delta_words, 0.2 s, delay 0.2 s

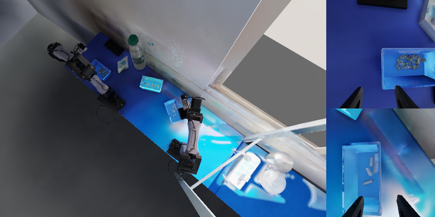R 128 1236 294, -26 88 40, 93 13 33, 50. L -543 1237 637, 36 88 30, 78 -11 -62, 50. Camera 1348, 0 97 24, 100 0 0

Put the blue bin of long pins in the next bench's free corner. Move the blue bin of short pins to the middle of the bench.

R left 4 down 15 away 8 tipaway 0 close 1 L right 10 down 17 away 2 tipnear 1 tipright 1 open 1
